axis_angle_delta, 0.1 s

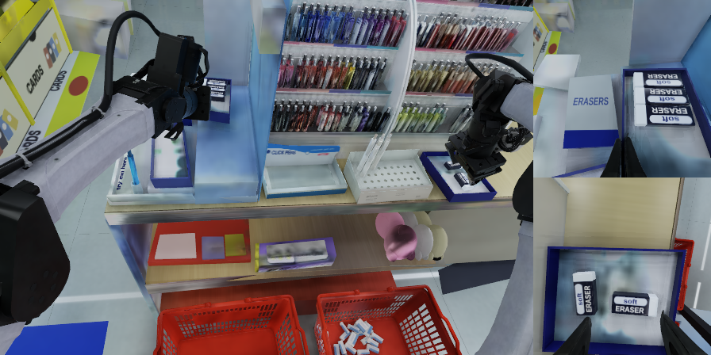R 430 -612 52, 6 -38 -92, -100 -6 -4, 60. L 627 -4 128, 81 -18 -56, -22 -98 0, 2. Camera 53 -5 553, 62 -21 -76, -20 -97 11

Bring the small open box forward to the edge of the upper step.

right position: -0.6 -1.2 0.6; rotation: -0.77 0.16 -0.62 3.1; gripper: 6.1
left position: 0.0 0.0 -0.3; rotation: -0.15 0.91 0.38 0.3; gripper: 0.0
